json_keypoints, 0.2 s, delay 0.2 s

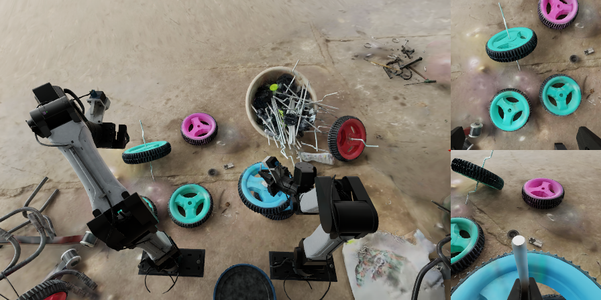R 316 -91 259, 61 68 -41, 75 -66 1, 7. L 283 381 514, 47 -1 -88, -2 -100 0, 95. Camera -116 30 1089, 54 2 -84, 3 -100 -1
{"right": {"points": [243.2, -172.5, 308.6, 306.2, -82.1, 259.2, 326.1, -99.8, 259.4]}, "left": {"points": [225.8, 381.8, 620.0, 281.7, 323.6, 514.3, 283.5, 438.2, 514.4]}}

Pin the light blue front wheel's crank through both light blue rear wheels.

{"right": {"points": [247.0, -160.0, 292.3, 311.9, -76.8, 234.2, 326.7, -90.2, 235.0]}, "left": {"points": [225.7, 381.6, 620.1, 281.7, 323.5, 514.4, 283.5, 438.1, 514.4]}}
